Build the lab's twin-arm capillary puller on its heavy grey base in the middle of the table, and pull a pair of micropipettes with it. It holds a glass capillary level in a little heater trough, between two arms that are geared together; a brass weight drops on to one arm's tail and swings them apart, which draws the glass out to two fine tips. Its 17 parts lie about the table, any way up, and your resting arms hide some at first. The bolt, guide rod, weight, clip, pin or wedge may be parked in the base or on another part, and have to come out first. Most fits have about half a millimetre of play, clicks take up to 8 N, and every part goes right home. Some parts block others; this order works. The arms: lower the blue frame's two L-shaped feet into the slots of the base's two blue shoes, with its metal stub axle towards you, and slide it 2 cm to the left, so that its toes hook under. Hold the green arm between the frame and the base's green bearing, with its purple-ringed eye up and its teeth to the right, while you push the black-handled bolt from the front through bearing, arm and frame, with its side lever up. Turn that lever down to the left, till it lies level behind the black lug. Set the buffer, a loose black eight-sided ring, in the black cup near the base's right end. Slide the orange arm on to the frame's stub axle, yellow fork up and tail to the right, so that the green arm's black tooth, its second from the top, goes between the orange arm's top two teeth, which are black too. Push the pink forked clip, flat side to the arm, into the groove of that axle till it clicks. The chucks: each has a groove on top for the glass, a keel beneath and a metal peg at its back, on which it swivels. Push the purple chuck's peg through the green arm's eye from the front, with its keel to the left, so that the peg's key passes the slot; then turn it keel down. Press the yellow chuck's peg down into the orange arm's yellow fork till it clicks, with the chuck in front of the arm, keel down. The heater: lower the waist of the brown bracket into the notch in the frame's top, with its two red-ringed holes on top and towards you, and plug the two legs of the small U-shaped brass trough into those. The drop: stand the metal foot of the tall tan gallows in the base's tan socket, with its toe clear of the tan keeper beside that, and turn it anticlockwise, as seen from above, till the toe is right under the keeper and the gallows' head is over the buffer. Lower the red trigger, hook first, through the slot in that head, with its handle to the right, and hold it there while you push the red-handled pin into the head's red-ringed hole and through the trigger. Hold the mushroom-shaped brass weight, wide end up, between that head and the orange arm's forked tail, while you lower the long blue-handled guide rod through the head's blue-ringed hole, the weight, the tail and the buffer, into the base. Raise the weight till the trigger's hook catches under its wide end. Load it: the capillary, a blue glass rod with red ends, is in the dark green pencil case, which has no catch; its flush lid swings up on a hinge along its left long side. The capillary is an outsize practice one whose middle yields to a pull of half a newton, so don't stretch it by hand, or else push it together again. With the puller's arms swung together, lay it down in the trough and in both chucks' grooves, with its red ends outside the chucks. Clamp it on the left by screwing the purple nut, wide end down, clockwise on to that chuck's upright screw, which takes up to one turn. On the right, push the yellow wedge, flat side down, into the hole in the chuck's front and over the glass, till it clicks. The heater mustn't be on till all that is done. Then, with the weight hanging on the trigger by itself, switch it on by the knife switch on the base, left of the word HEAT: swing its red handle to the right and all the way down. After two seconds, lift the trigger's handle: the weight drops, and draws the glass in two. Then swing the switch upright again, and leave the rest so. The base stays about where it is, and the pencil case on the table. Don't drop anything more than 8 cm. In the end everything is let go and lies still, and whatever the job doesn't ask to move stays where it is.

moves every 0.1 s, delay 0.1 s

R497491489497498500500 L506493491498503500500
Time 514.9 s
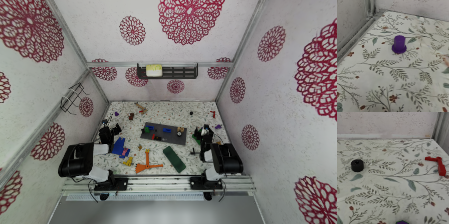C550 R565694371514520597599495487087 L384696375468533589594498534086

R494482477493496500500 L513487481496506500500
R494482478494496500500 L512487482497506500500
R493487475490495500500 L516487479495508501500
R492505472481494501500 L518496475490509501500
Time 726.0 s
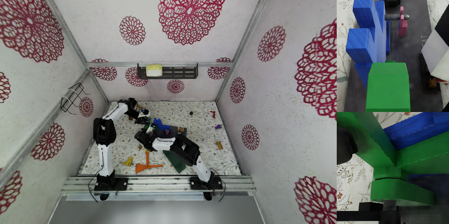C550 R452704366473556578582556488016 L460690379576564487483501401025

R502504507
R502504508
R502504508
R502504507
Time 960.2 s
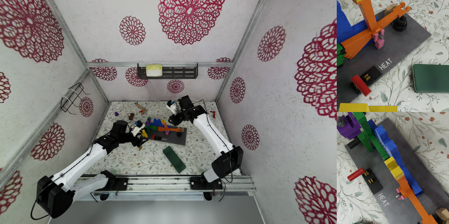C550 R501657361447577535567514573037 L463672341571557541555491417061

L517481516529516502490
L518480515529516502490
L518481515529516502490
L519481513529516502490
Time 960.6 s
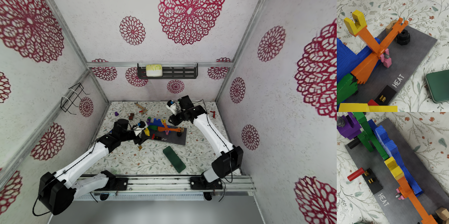C550 R501657361447577535567514573037 L466669345574551544544511411061

L519480513530516502490
L519479512530515501490
L519480513530515501490
L519480512530515501490
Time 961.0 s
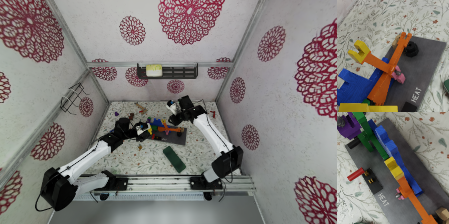C550 R501657361447577535567514573037 L470666348578543545531535412061

L518481512530514502490
L518481511530514502490
L519480511531514501490
L519479511531513501490
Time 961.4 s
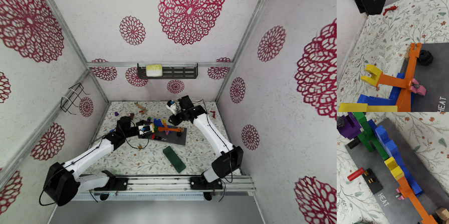C550 R501657361447577535567514573037 L474663352582536544519557420061

L519479511532513501490
L518478510532513500490
L518478510532512500490
L517479510532512500490
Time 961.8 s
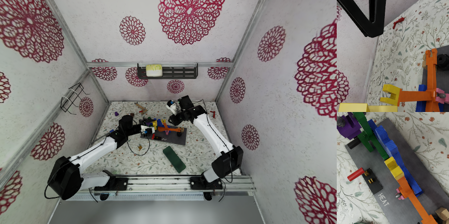C550 R501657361447577535567514573037 L479660355587526543507578438061

L517479510532511500490
L517480510532511500490
L517481509531510500490
L516482508530509500490
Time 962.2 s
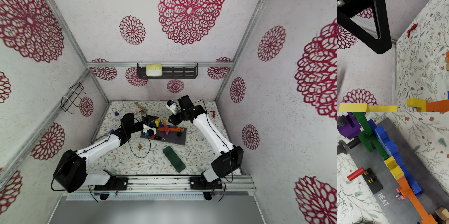C550 R501657361447577535567514573037 L483657358590518540501591458061

L515484506529508499490
L513485506527508499490
L511488505525507499490
L510489505524506499490
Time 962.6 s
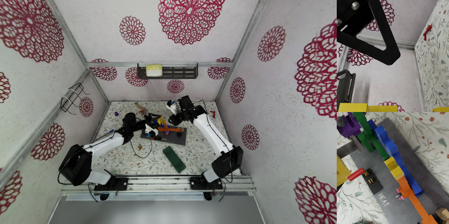C550 R501657361447577535567514573037 L487654361593509537497599484061

L509500505519505499490
L508511507514503499490
L506519507509502498490
L504522505505502498490
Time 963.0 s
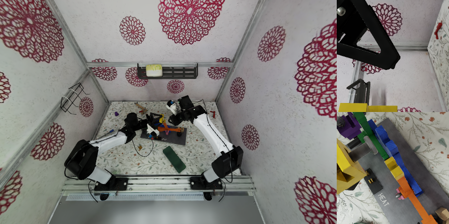C550 R501657361447577535567514573037 L489656363594505535496600497061

L501522502503502499490
L501519500
L500516499
L499516500
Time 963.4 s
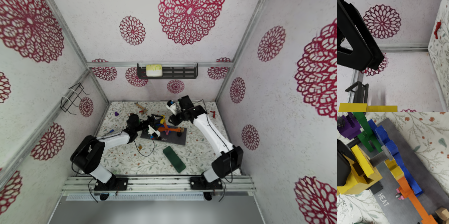C550 R501657361447577535567514573037 L490660364594503534497600501061

L499518500
L499519500
L498519500
L498519500
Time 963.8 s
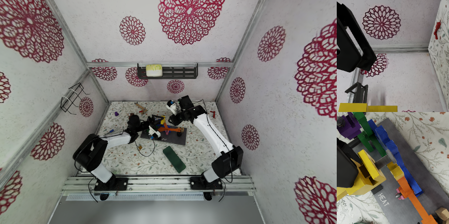C550 R501657361447577535567514573037 L491663364594502533497600501061

L498517500
L498514500
L497511499
L497510499
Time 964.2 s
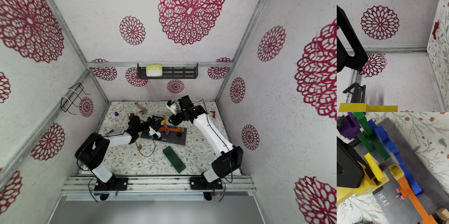C550 R501657361447577535567514573037 L491665365594502533497600502061

L497511499
L497511499
L497511499
L497512499
L497512499
L497512499
L497512499
L497512499
L497510500
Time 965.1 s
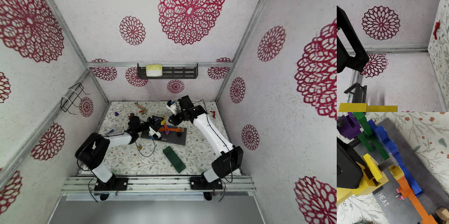C550 R501657361447577535567514573037 L491665365594502533497600502061

L497507500
L497507500
L497507500
L497507500
L498507500
L498507500
L498506500
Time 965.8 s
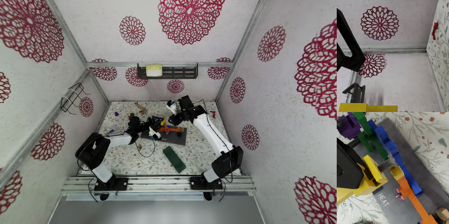C550 R501657361447577535567514573037 L491666364594502533497600502061

L498505501
L498505501
L498505500
L499505500
L499505500
L499505500
L498508502499500499490
L498512503
L498511503
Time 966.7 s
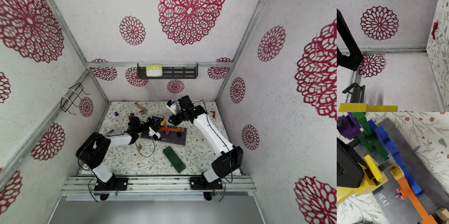C550 R501657361447577535567514573037 L490668365594502533497600502061

L498508502499501498490
L498504501499501497490
L498503501
L499503501
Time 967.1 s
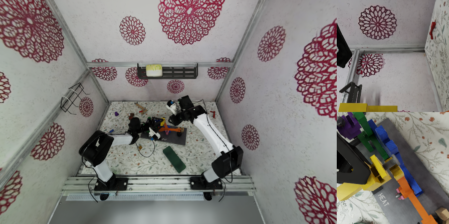C550 R501657361447577535567514573037 L490670366595501532498600502061

L499502500
L499503501
L499504501498501499490
L499505501
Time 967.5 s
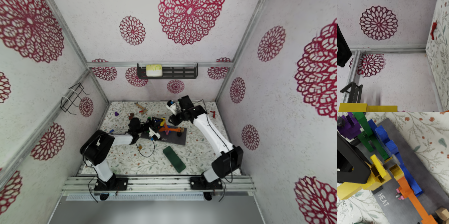C550 R501657361447577535567514573037 L490670366595500532499600502061

L499504501
L499503501
L499503501
L499503502
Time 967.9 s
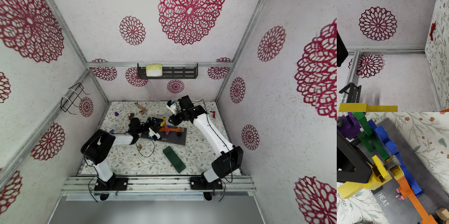C550 R501657361447577535567514573037 L490671366595500531499600502061

L499504502498501499490
L499504502
L499503502
hold
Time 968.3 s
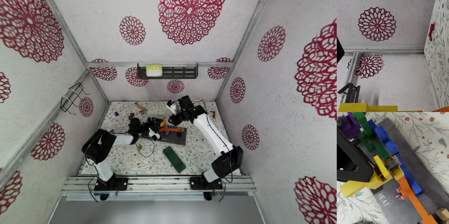C550 R501657361447577535567514573037 L490672366595501531499600502061

hold
hold
hold
hold
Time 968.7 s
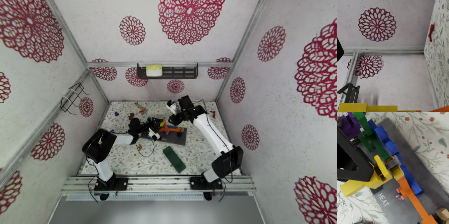C550 R501657361447577535567514573037 L490672366595500530500600501061

hold
hold
hold
L500500501
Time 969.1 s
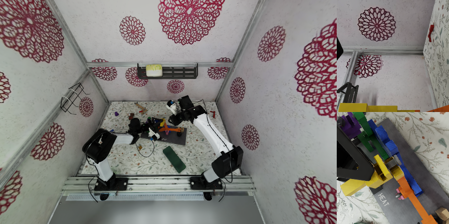C550 R501657361447577535567514573037 L489673366595500530500600500061

L500501501
L500502501
L500502500
L500502500
L500503500500499500490
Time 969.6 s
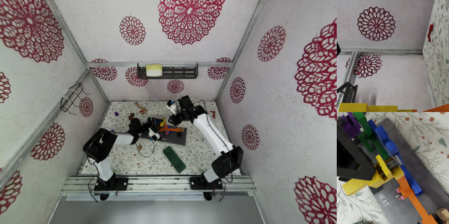C550 R501657361447577535567514573037 L490673367595500530500600500061

L500503500
L500504500
L500504500
L500505500
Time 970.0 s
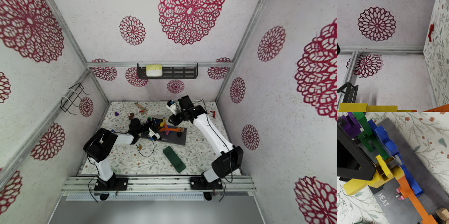C550 R501657361447577535567514573037 L490673367595500530500600500061

L500505500
L500505499
L500505499
L499505499
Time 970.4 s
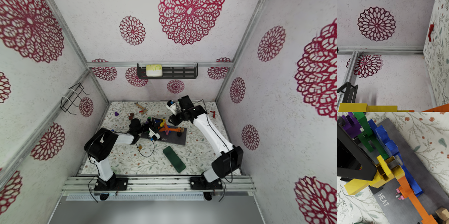C550 R501657361447577535567514573037 L490674367595499530500600501061

L499505499
L499505499
L499505499
L499505499
L499505499
L500504499
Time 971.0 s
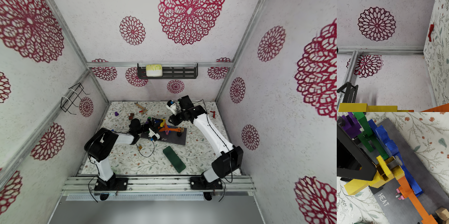C550 R501657361447577535567514573037 L490674367595499530500600501061

L500502499
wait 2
L500501500
L500502500
L500503501
L500504501
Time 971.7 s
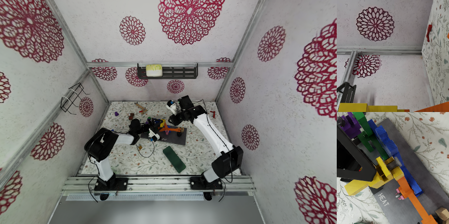C550 R501657361447577535567514573037 L489675366595500530500600500061

L500504501
L500503501
L500503500
L500502500
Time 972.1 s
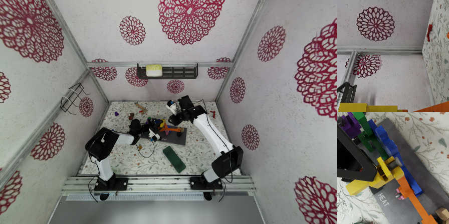C550 R501657361447577535567514573037 L489675367595499530500600501061

L500502500
L500502500
L500502500
L500502500
L500502500
L500502500
L500502500
L500502500
L500502500
L500502500
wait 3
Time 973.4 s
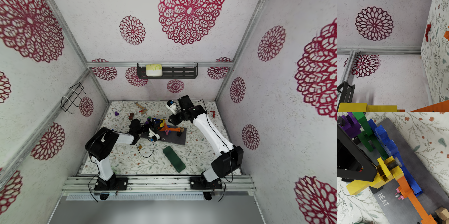C550 R501657361447577535567514573037 L489676366595500530500600500061

hold
L500505500499500500490
L499510499497500501490
L499514498495500502490
L499519498492500503490
L498524497490500504490
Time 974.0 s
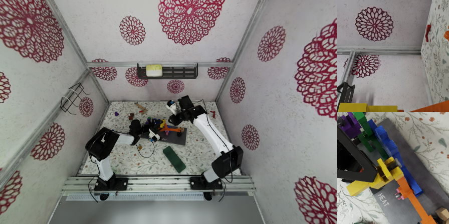C550 R501657361447577535567514573037 L489676366595500530500600500061

L498529497488500505490
L497534496486500506490
L497538496484500507490
L497543495482500508490
L497544495481500508490
L496547494480500509490
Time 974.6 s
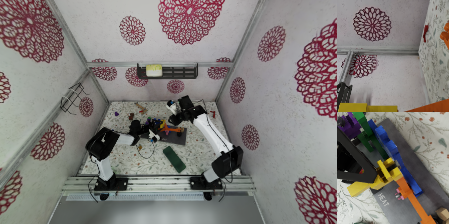C550 R501657361447577535567514573037 L489678366595501530499600499061

L496552494478500509490
L495557493476500510490
L495561492474500511490
L495561492474500511490
L495560491474501511490
L495559491474501511490
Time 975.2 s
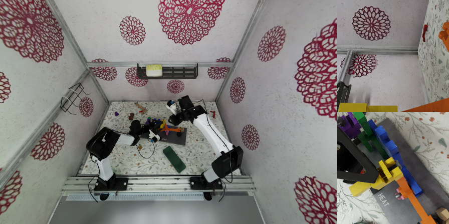C550 R501657361447577535567514573037 L489678366595501531499600499061

L495559491474501511490
L495552492477500510490
L496546493480500509490
L496540494482501508490
L496535495485501507490
L497529496487501506490
L497524497489501505490
L498518497492501503490
L498512498494500502490
L499507499496500502490
L499502500498501501490
L499497501501501500490
L500491502503501499490
L500491502503501499490
L500491502
L500492502
L500492502
L500492502
L500492502
L500492502
L500492502
L500492502
L500493501
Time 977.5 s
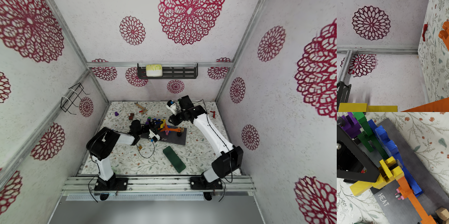C550 R501657361447577535567514573037 L489678367595501531499600499061

L500493500
L500493500
L500493500
L500493500
L500493500
L500493500
L500493500
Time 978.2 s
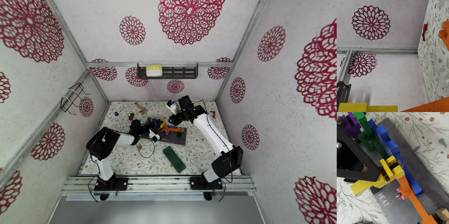C550 R501657361447577535567514573037 L489678367595501531499600499061

L500493500
L500493500
L500493500
L500493500
L500493500
L500493500
L500493500
L500494500
L500496501501500499490
L500498501
L500499501500500500490
L500501500
L500500501
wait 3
L500500501500500500514
L500501500500500500511
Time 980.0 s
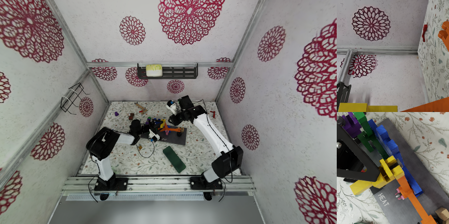C550 R501657361447577535567514573037 L489678367595501530499600499061

L500500500500500500510
L499505499
L499506499
L500506499
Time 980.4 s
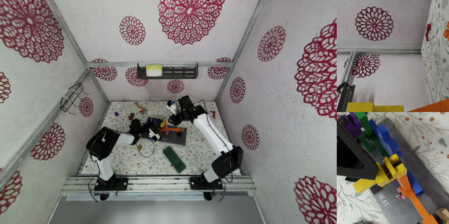C550 R501657361447577535567514573037 L489677367595500530500600501072

L500506499
L500506499
L500506499
L500506499
L500506499
L500506499
L500506499
L500506499
L500506499
L500506498
L500506498
L500506498
L500506498
L500506498
L500506498
L500505498
L500504499
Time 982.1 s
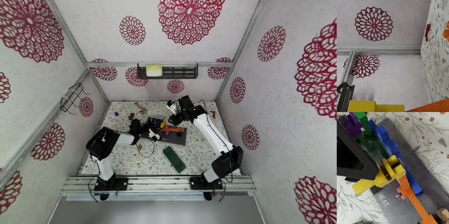C550 R501657361447577535567514573037 L489677367595500530500600500072

L500504499
L500503499
L500503499
L500503499
L500503500
L500503499
L500503500
L500503500
L489502496
L478502492
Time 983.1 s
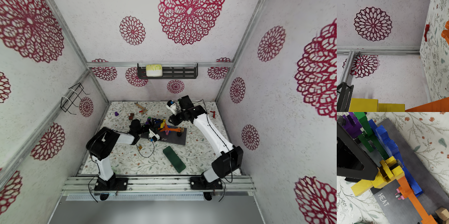C550 R501657361447577535567514573037 L489677367595501530499600500072

L469499489
L467490489
L475483491499499498500
L482480492497498497500
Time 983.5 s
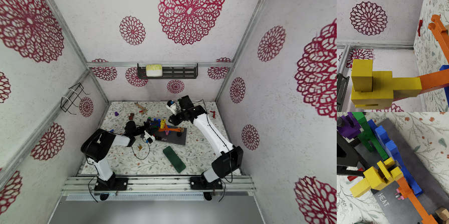C550 R501657361447577535567514573037 L480679365594503533498600497072

L487478492494496496500
L486479494491494496500
L483479497487491496500
L480478500485489496500
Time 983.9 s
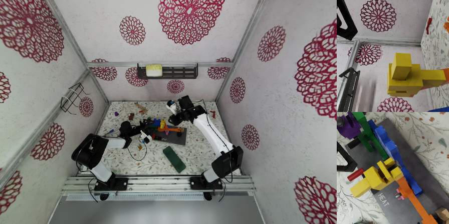C550 R501657361447577535567514573037 L475670362593499537503600494072

L477477501483487495500
L474478502480485495500
L471480503477483494500
L470481505475482493500
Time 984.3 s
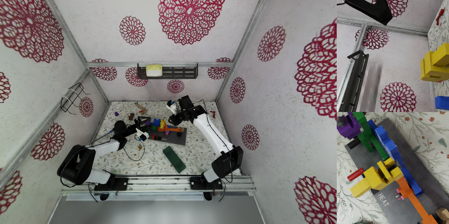C550 R501657361447577535567514573037 L469659361589498546509599486072

L469485507473481493500
L469487509473480493500
L469487512474480492500
L469487512475480492500
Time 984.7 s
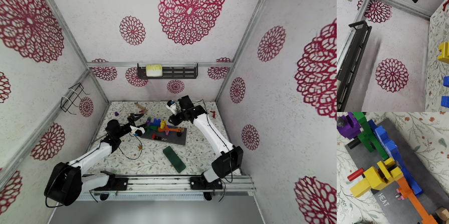C550 R501657361447577535567514573037 L459651361578504563522592468072

L469491513475480492500
L470493513475480492500
L470495513476479491495
L470497513476479491495
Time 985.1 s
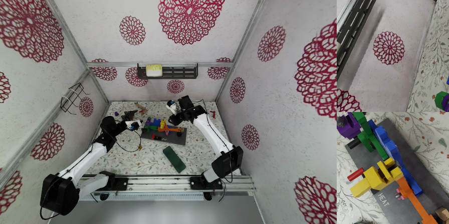C550 R501657361447577535567514573037 L451648365567512573534583456071

L470500514477479491500
L470501515478479491500
L471504517478479491500
L471509518478480491500
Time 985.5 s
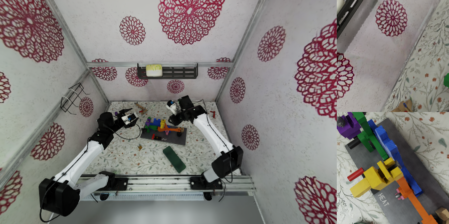C550 R501657361447577535567514573037 L442647370551524583552568448067

L472514520478480491500
L472516520479480492500
L474518521479480492500
L474518522480480492500
